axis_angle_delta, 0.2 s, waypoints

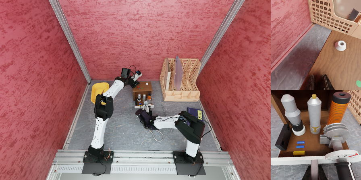R 342 -19 77, 87 1 -49, 2 -100 2, 10. L 559 37 166, 47 -64 -61, -82 -57 -4, 17. Camera -119 63 891, 63 -1 -77, 0 -100 1

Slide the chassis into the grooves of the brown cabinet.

right position: 0.7 0.4 -0.1; rotation: -0.23 0.78 0.59 0.6; gripper: 0.0
left position: -0.6 0.1 -1.0; rotation: 0.23 0.97 0.00 2.5; gripper: 1.6
